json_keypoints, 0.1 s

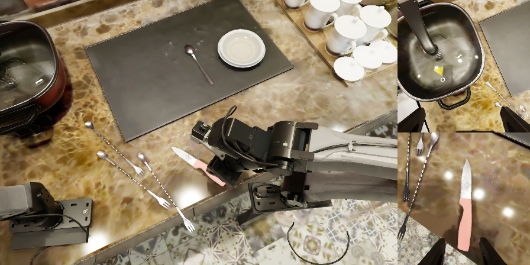R 80 -113 87, 19 42 -89, 78 -61 -12, 44. L 277 355 315, 46 1 -89, -2 -100 -2, 92. Camera -107 -54 713, 40 -4 -91, -9 -100 0
{"right": {"points": [56.9, -163.6, 193.5, 55.4, -93.9, 90.8, 105.1, -132.6, 83.4]}, "left": {"points": [222.2, 354.3, 421.7, 276.1, 299.4, 314.0, 277.8, 411.3, 315.9]}}

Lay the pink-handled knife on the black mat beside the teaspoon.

{"right": {"points": [57.6, -148.0, 174.6, 50.6, -90.2, 64.9, 100.4, -130.0, 59.4]}, "left": {"points": [222.1, 354.3, 421.8, 276.0, 299.2, 314.1, 277.8, 411.1, 316.0]}}
